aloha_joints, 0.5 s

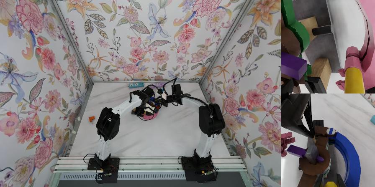R joints 15 110 75 -15 -52 -43, 414 -60 135, 19 86 -47, 98 -21 0, 17. L joints -39 115 99 -62 -10 72, 351 55 114, 27 0 -96, -90 34 -26, 93. Camera -128 70 892, 63 -1 -77, -1 -100 0
[-0.685, 2.001, 1.720, -1.086, -0.170, 1.251, 1.00, 0.254, 1.926, 1.317, -0.255, -0.905, -0.747, 0.18]

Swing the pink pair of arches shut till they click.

[-0.684, 1.987, 1.717, -1.076, -0.166, 1.254, 1.00, 0.254, 1.926, 1.317, -0.255, -0.906, -0.747, 0.18]
